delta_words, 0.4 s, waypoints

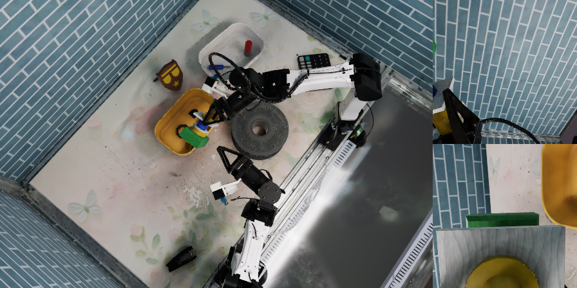R -17 1197 410, -77 47 -43, 34 87 35, 69. L 19 1105 290, -74 -9 66, -10 -96 -25, 90. Camera 1417, 0 96 27, 100 0 0

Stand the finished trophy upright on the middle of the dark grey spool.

R right 50 down 20 tipaway 18 cw 1 tipright 14 close 41 L right 4 down 16 away 2 tipnear 4 cw 1 tipleft 2 open 1
